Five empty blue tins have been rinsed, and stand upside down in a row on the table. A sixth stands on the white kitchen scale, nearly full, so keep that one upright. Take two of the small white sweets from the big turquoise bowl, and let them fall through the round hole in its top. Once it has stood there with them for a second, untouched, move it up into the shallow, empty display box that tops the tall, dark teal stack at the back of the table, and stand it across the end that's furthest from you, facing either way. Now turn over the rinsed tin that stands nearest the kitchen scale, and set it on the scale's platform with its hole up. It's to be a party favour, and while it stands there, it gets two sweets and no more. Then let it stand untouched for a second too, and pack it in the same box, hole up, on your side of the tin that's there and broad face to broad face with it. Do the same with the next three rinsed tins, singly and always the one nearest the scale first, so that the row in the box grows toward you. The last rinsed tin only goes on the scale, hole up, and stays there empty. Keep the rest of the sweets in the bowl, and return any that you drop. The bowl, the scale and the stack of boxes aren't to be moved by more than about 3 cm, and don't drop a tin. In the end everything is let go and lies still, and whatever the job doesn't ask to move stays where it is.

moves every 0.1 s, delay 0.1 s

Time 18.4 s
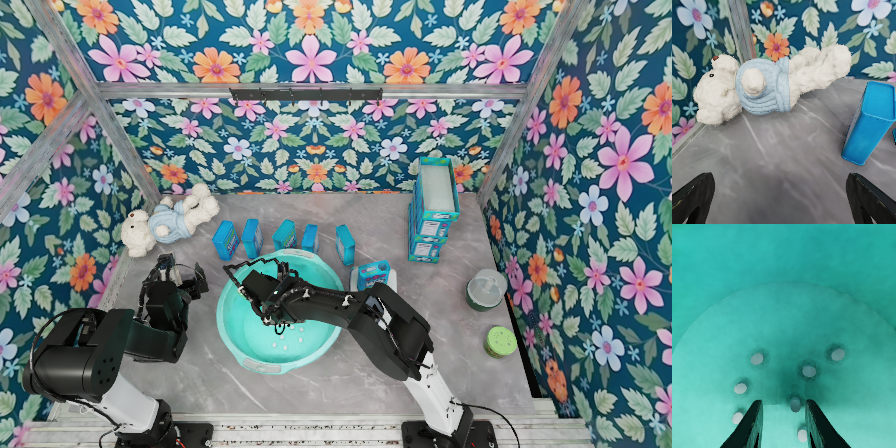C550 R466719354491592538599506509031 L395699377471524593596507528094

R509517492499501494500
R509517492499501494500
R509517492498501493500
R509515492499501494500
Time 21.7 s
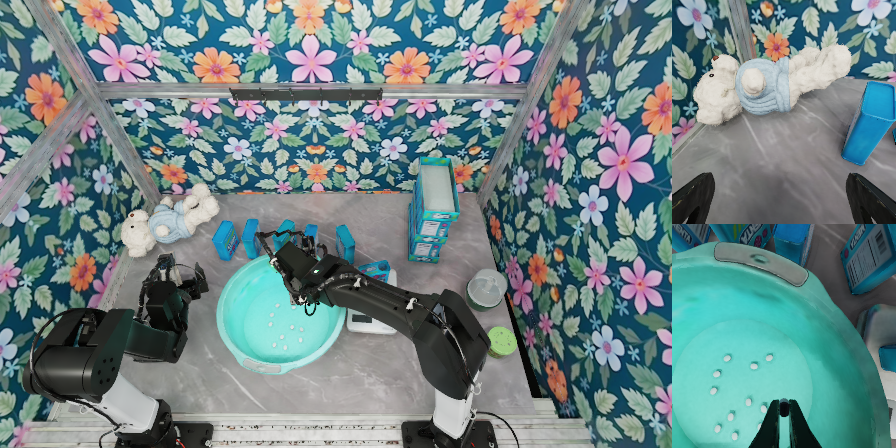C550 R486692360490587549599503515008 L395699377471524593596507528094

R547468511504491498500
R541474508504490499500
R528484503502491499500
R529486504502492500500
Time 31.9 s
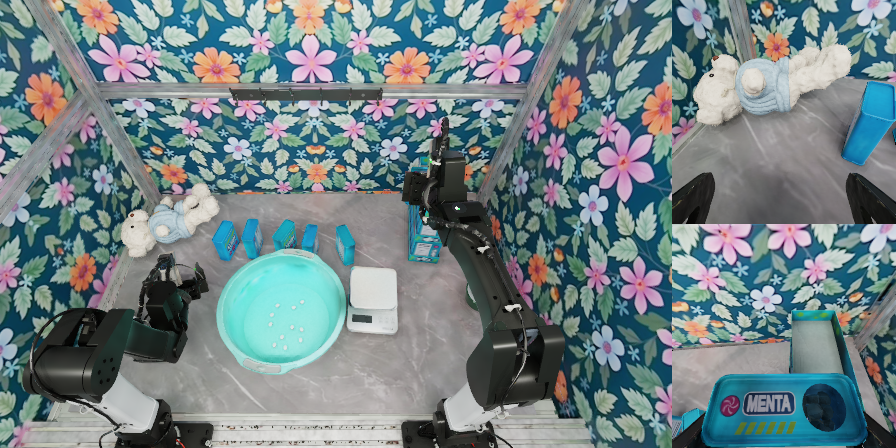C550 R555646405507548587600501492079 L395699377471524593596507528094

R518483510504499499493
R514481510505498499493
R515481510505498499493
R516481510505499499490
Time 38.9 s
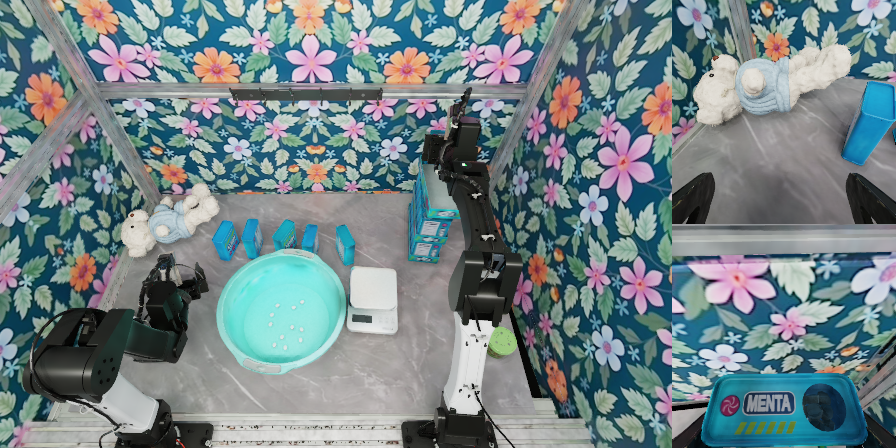C550 R572649445509538592600499490079 L395699377471524593596507528094

R499527498491500501493
R499527498491500501493
R499526498491500501490
R499525498492500501490
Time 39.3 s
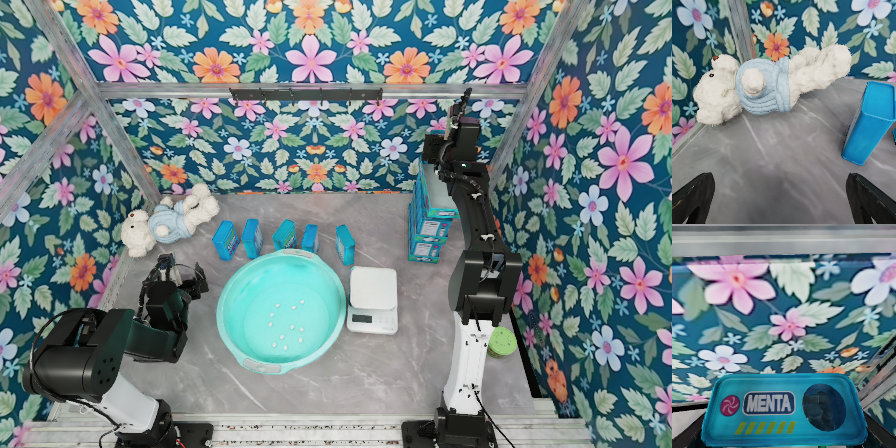C550 R572649445510538592600499490079 L395699377471524593596507528094

R499525497492500501490
R499526497491500501490
R499525497491500501490
R500525497492500501504
R499525497492500501490
R499525497492500501493
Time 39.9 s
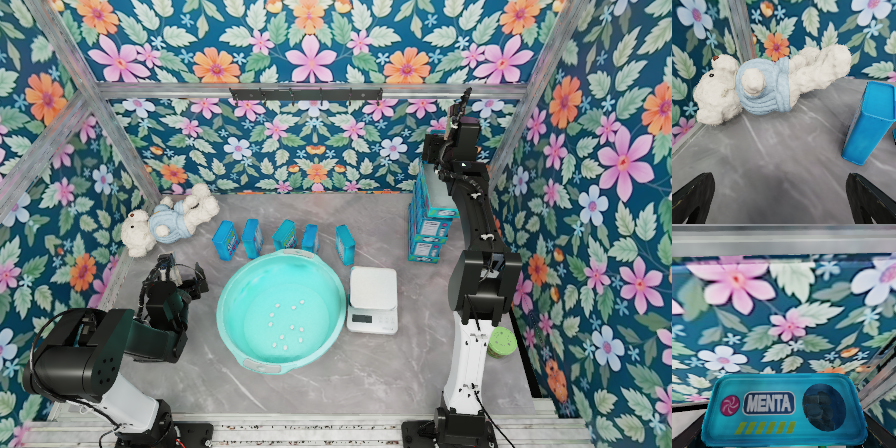C550 R572649446510538592600499490079 L395699377471524593596507528094

R499525497492500501493
R499525497492500501493
R500511497495500500490
R500493495
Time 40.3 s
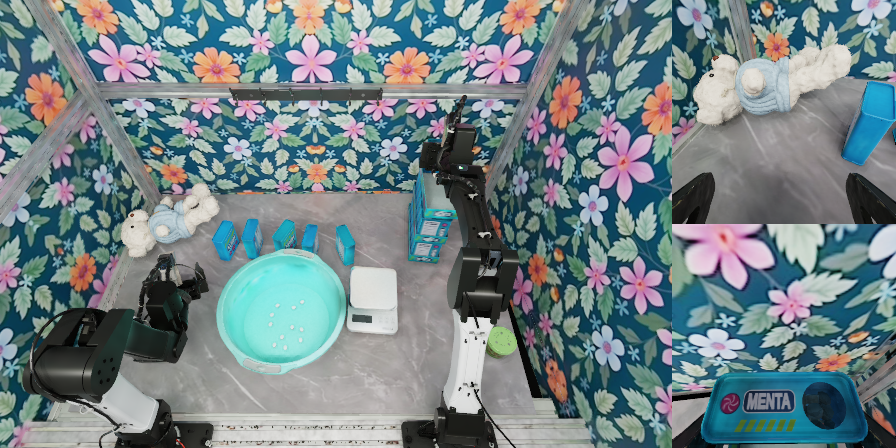C550 R572658446509544589600500490079 L395699377471524593596507528094

R500494495
R500494496
R500493496
R500493497
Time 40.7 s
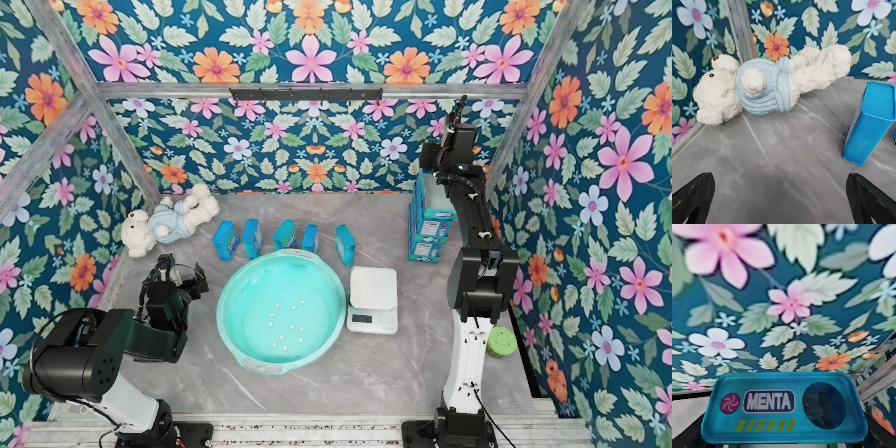C550 R572658446509544589600500490079 L395699377471524593596507528094

R500494497
R500494498
R500494499
R500494499
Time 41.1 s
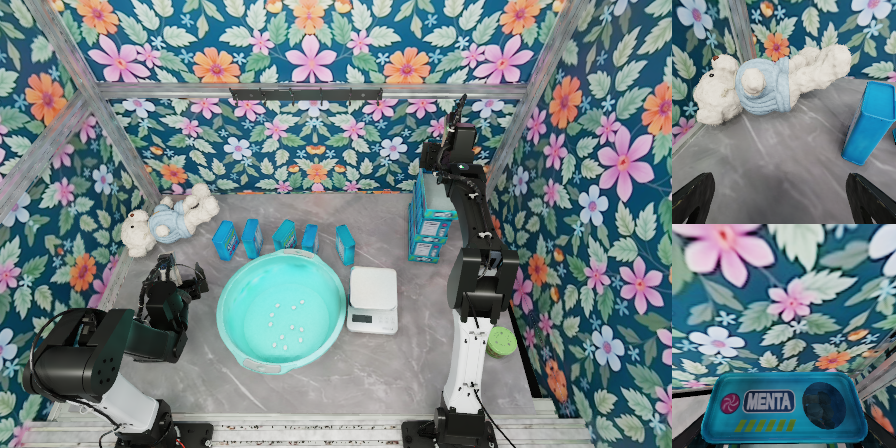C550 R572658445509545589600500490079 L395699377471524593596507528094

R500494499
R500495499
R500494499
R500495499
R500495499
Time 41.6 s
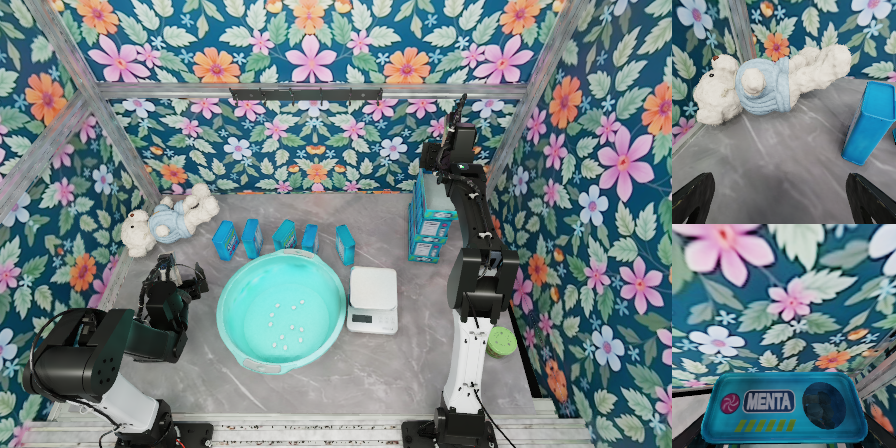C550 R572658445509546589600500490079 L395699377471524593596507528094

R500496499
R500496500
R500496500
R500496501
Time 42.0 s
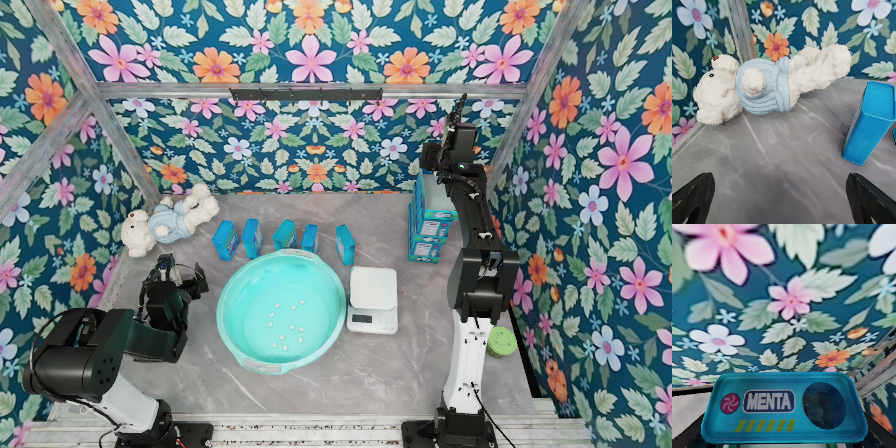C550 R572658445509546588600500490079 L395699377471524593596507528094

R500496501
R500496501502500500515
R500496501502500500515
R500495501502500500511
R500484505506500500500
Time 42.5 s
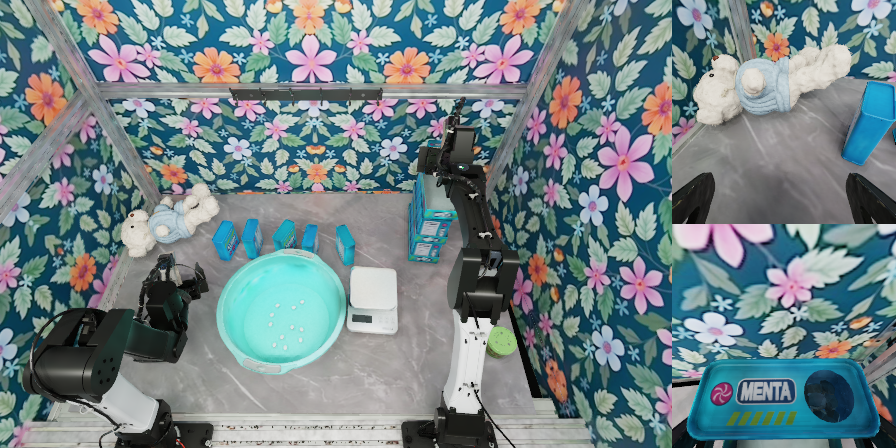C550 R572661443509551586600500490092 L395699377471524593596507528094

R500474504508500500500
R500468501508500500500
R498459490507499499500
R497450479507498499500
R493450467505497499500
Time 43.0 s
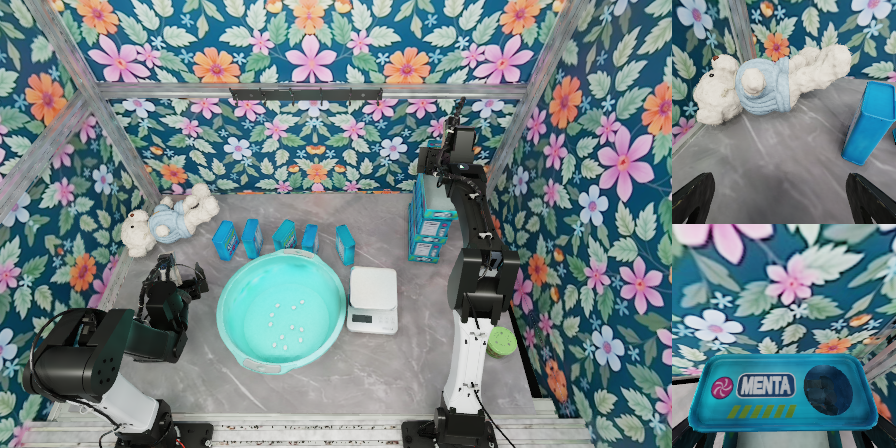C550 R572660442509551586600500490092 L395699377471524593596507528094

R488457460503495499500
R486472462501494499500
R481490465498492499500
R476503466496491498500
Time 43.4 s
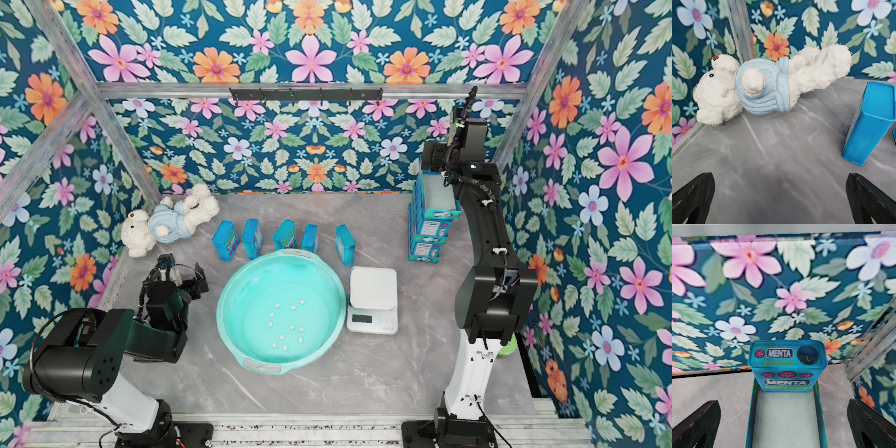C550 R569646429506548587600500493092 L395699377471524593596507528094

R473508466496491498500
R469508469497491498500
R467505472498491498500
R466504475499492499500
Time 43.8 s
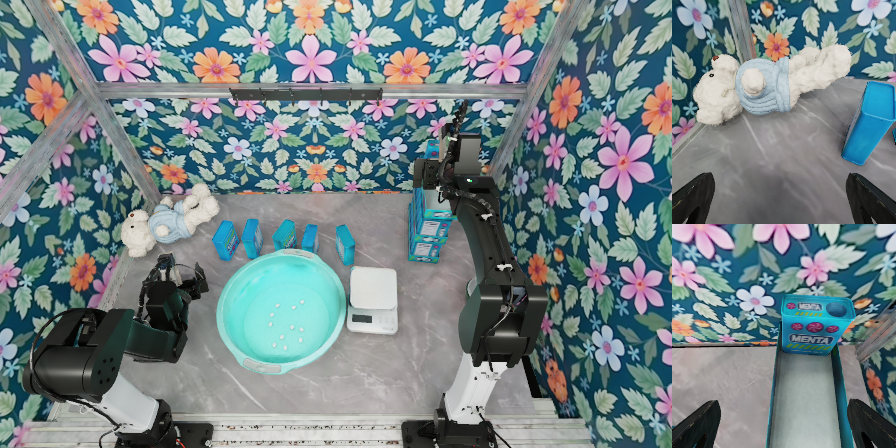C550 R561650418500555584600499501092 L395699377471524593596507528094

R477502484500494499500
R477506487500495499500
R474509488500495499500
R468514484499494499500
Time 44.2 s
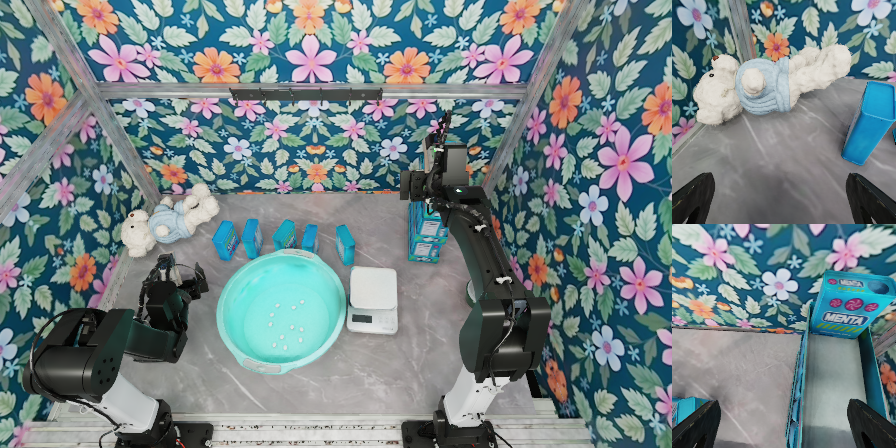C550 R551653411494558581600499508092 L395699377471524593596507528094

R474505490501495499500
R476503494503496499467
R476504495503497499467
R471512492502497499482
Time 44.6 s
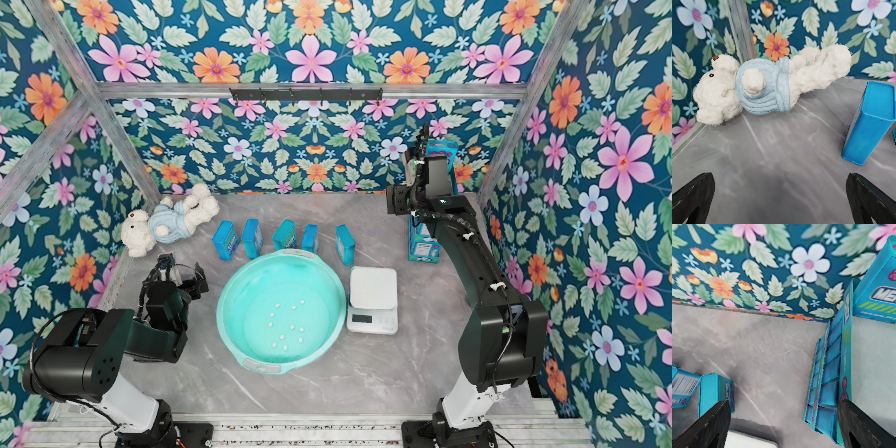C550 R541659405488562578599499516069 L395699377471524593596507528094

R477507496502498500500
R477507498502498500500
R477508500503498500500
R471515499502497500500
